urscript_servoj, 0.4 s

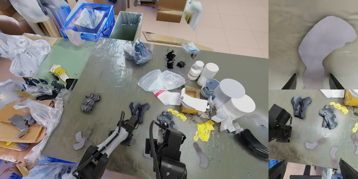R joints -13 77 99 -84 -6 -12, 278 -204 310, 49 0 -87, 2 -100 1, 92. L joints -29 124 89 -58 1 -115, 342 -32 10, -3 2 -100, 100 -7 -3, 53. Camera 144 -96 963, 54 4 -84, 7 -100 0
servoj([-0.2258, 1.3446, 1.7258, -1.4577, -0.1054, -0.2103]) # right
rq_move(0) # right
servoj([-0.5091, 2.1569, 1.5577, -1.0178, 0.0130, -2.0087]) # left
rq_move(109) # left

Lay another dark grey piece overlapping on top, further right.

servoj([-0.4394, 2.0438, 1.5881, -1.1553, 0.0105, -1.7152]) # left
rq_move(107) # left
